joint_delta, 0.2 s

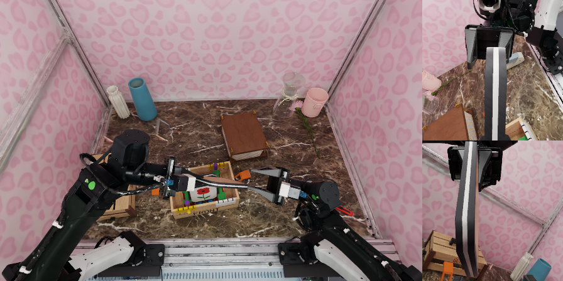R joints 26 42 17 52 -54 -11, 141 -86 327, 12 95 28, 82 -25 51, 43. L joints -38 57 79 -56 44 57, 117 62 382, 5 -92 -40, -85 17 -49, 12. Camera -136 20 940, 55 1 -83, -1 -100 -2

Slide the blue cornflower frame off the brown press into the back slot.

R423535525456444510501 L543555539454484491488
